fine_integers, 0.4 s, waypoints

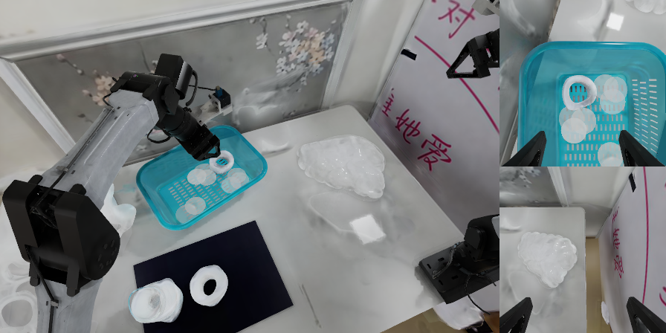R 274 -448 329, 52 0 -86, -1 -100 -1, 95. L 435 57 131, 14 -42 -90, -95 -30 -1, 71. Camera -12 114 655, 54 -20 -82, -35 -94 0
27399,-44777,32908,-30197,272,-8386,9459,43463,5683,13103,22791,-16681,5395,7076

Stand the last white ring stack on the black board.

27401,-44773,32921,-30195,269,-8393,9460,43549,5848,11534,22926,-16608,4978,6974
